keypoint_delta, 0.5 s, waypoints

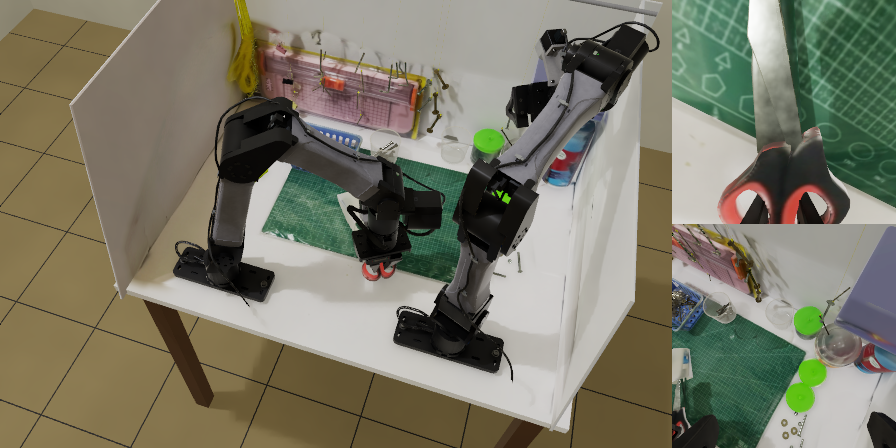R 350 759 806, -19 75 64, 97 6 22, 92. L 88 1053 664, 0 100 0, 97 0 24, 20. Camera 1083, 0 81 59, 100 0 0

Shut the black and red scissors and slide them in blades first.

R500501500500499500500498501 L496501540494500503505500498
